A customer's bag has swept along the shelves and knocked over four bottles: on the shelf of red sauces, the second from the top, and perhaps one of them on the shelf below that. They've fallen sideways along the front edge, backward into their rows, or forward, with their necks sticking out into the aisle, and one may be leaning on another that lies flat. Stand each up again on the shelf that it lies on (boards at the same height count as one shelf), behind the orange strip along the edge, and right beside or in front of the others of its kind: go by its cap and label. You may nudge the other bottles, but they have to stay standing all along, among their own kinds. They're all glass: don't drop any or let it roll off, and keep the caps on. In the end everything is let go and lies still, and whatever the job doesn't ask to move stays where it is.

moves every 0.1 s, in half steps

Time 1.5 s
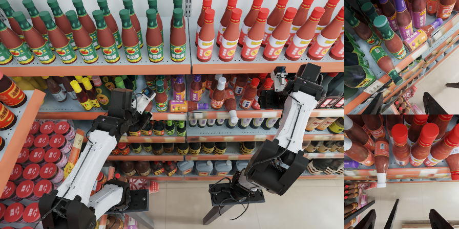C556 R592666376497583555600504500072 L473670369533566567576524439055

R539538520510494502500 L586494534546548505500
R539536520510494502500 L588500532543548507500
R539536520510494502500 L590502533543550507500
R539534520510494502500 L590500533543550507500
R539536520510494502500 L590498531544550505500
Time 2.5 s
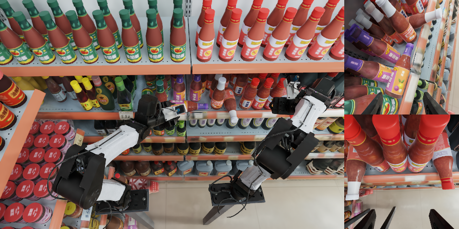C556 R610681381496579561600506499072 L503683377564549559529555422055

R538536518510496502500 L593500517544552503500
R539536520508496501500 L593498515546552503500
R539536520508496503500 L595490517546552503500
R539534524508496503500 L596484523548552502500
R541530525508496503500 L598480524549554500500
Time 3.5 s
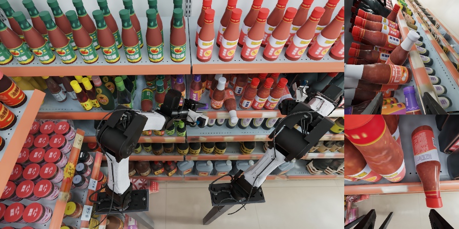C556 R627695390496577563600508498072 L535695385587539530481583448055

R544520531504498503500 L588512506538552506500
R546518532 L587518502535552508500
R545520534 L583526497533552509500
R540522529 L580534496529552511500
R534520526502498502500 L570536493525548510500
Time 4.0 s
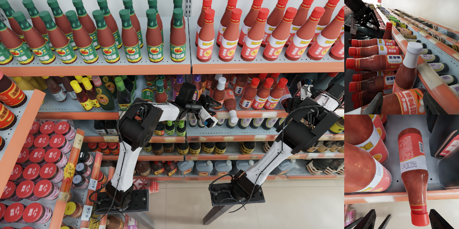C556 R635699395496577563600508497072 L549698389591538515467590473055

R527514521 L553532488519540509500
R519512521 L541530482511532508500
R513514522 L537526482505524507500
R509516522 L535524483501520504500
R505516521 L531522485499516504500
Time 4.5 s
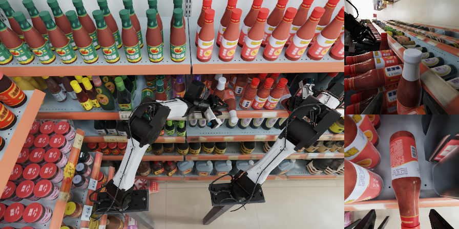C556 R640702399496577563600508497072 L559702390591541504459591489055

R505514519 L527520486500514502500
R505510519 L524518488500512502500
R503510521 L524518488498512502500
R501512520 L524516488498512502500
R499512520 L522516489498512502500
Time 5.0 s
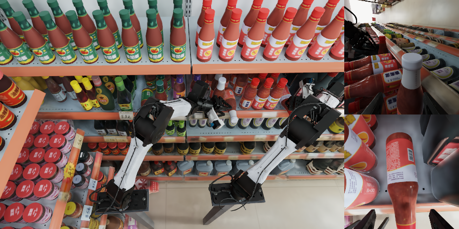C556 R641704401496577564600508497072 L562703390591542502458590493055

R497510516 L516514488498510502500
R498508512 L512512488496508499500
R496506510 L508510487496508499500
R496506510 L508510487496508499500
R496506510 L508510487496508499500
R497506508 L508510487494508499500
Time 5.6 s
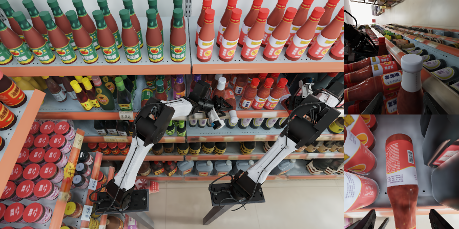C556 R641704402496577564600508497072 L563704390591542500458590494055

R497506506 L506508489496506499500
R497504504 L504504490
L503500496
hold
hold
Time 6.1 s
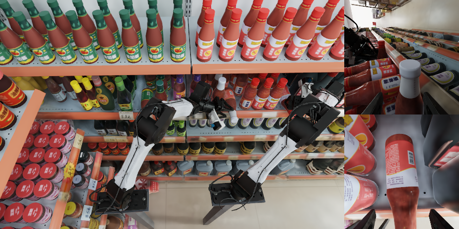C556 R641705403495577564600508497072 L564705388591542497458591493055

hold
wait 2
L499514506500496502500
L500528510500494502500
L500526510500494500500
L500516510500494500500
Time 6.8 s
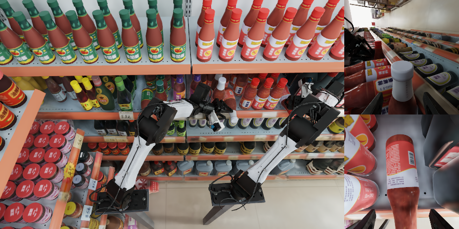C556 R641705403495577564600509497072 L564709388590543497457590492055

L500500510502494498500
L500494510502494498500
L509496509502494498500
L515502508502494500500
L523506508
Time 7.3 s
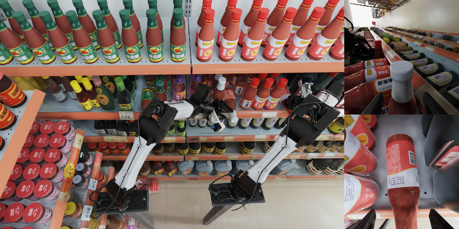C556 R641705403495577564600509497072 L565709389591542498458590493055

L527510506
L529512507
L527510508
L521508509500494500500
L518506511500494498500
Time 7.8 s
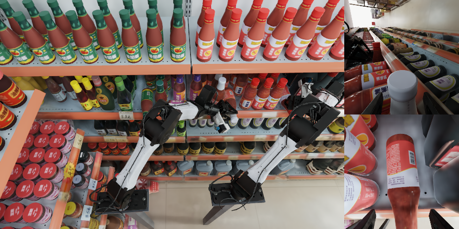C556 R641705403495577564600509497072 L571711388590543497457590493055

L517504511500494498500
L518504511
L519504509
L519502509
L513500508
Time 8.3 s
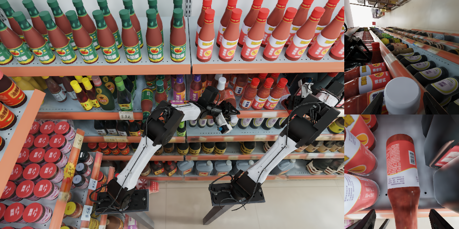C556 R641705403495577564600509497072 L574713388591542498458590493055

L507500509
L503498509
L502498511
L502498511
L502498511
L501498508
